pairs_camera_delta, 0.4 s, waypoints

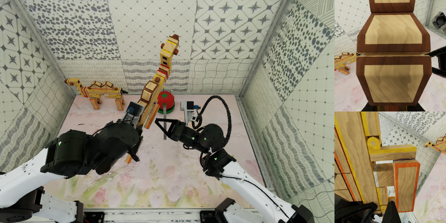R -31 35 596, -90 -43 10, 5 14 99, 0. L -101 45 558, 27 -37 89, 89 44 -9, 31. Camera 869, 0 -63 -77

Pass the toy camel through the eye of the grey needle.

R: position x=-10 y=-6 z=-1 rotation rx=+1.4 ry=+0.1 rz=+1.4 | L: position x=+3 y=+3 z=+5 rotation rx=-0.8 ry=-0.4 rz=+0.3 grip=-31
